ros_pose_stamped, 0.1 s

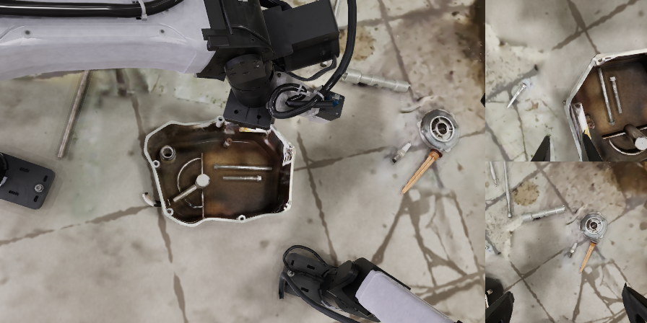R 274 -359 311, 45 -1 -89, -1 -100 0, 92. L 217 -70 147, 6 -35 -93, -100 -6 -5, 24. Camera 2 0 698, 23 -11 -97, 31 -93 18
right_pose: {position: {x: 0.2739, y: -0.3588, z: 0.3105}, orientation: {x: 0.973, y: -0.004, z: 0.231, w: 0.002}}
right_gripper: {position: 0.0918}
left_pose: {position: {x: 0.2170, y: -0.0697, z: 0.1471}, orientation: {x: 0.714, y: -0.677, z: 0.146, w: 0.106}}
left_gripper: {position: 0.0237}

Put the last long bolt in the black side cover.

right_pose: {position: {x: 0.2739, y: -0.3587, z: 0.3107}, orientation: {x: 0.973, y: -0.004, z: 0.232, w: 0.002}}
left_pose: {position: {x: 0.2490, y: -0.0733, z: 0.1372}, orientation: {x: 0.646, y: -0.746, z: 0.116, w: 0.109}}
left_gripper: {position: 0.0263}
